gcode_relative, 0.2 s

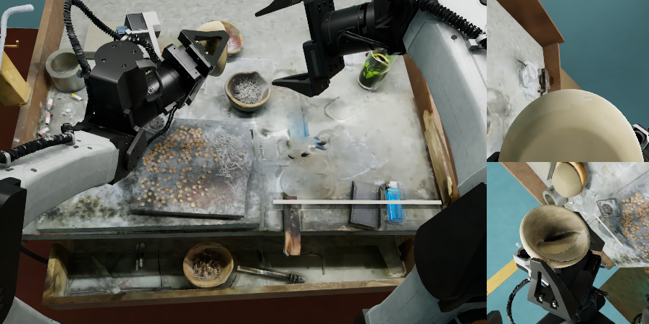R 398 -77 277, 27 78 -57, -65 -29 -70, 94. L 441 11 216, 74 -67 -11, -16 -33 93, 86. Camera -3 -1 703, 45 -6 -89, -3 -100 6

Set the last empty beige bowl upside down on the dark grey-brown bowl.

T1 G91 G1 X-7.2 Y-16.7 Z-1.5 A-6.1 B-5.3 C2.0 S94.0
T2 G91 G1 X8.6 Y-6.5 Z-14.0 A8.4 B0.1 C-0.2 S75.3
